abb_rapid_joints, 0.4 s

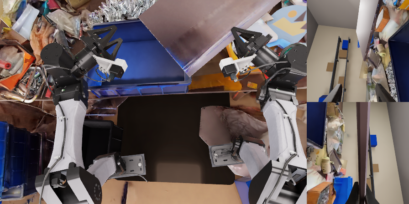R joints -22 62 35 29 -55 -90, 344 -220 309, 84 54 3, -3 -1 100, 7. L joints 5 74 56 13 58 89, 378 129 337, 60 -79 -8, -14 -1 -99, 51. Camera 10 -3 873, 27 8 -96, -11 -99 -11
T_ROB_R: MoveAbsJ [-21.7,61.7,34.7,29.1,-54.5,-89.9], vmax, fine, tool0;
T_ROB_R: g_MoveTo 7.4;
T_ROB_L: MoveAbsJ [5.2,74.5,55.7,12.8,58.0,88.7], vmax, fine, tool0;
T_ROB_L: g_MoveTo 51.2;

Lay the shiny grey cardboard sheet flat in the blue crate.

T_ROB_R: MoveAbsJ [-5.8,55.5,31.9,20.1,-30.9,-89.9], vmax, fine, tool0;
T_ROB_R: g_MoveTo 0.0;
T_ROB_L: MoveAbsJ [13.8,69.7,63.5,-11.4,57.6,93.5], vmax, fine, tool0;
T_ROB_L: g_MoveTo 52.2;
